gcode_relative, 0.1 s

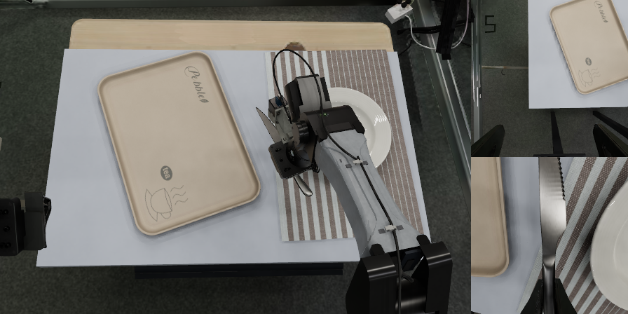R 415 -149 73, 12 6 -99, 38 -92 -1, 13. L 276 270 304, 48 -2 -88, -1 -100 1, 92. Camera 149 2 852, 33 -5 -94, -2 -100 5

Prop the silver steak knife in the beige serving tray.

T1 G91 G1 X-3.2 Y13.9 Z-1.0 A-0.2 B0.2 C-0.3 S0.0
